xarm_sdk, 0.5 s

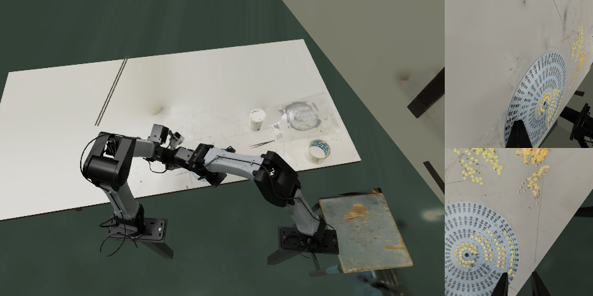R 217 35 50, 28 -21 -94, -67 -74 -3, 24. L 275 146 14, 11 -71 -70, 6 -70 72, 0. Camera -182 4 1000, 48 1 -88, 6 -100 2
right.set_servo_cartesian([216.6, 34.8, 50.0, -178.1, -20.5, -42.9])
right.set_gripper_position(219)
left.set_servo_cartesian([275.1, 146.2, 13.6, 134.2, -2.2, 6.8])
left.set_gripper_position(0)

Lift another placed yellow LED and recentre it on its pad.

right.set_servo_cartesian([196.4, -5.5, 58.5, -180.4, -21.7, -21.8])
right.set_gripper_position(227)
left.set_servo_cartesian([283.8, 145.2, 38.2, 133.0, -7.2, 6.9])
left.set_gripper_position(2)
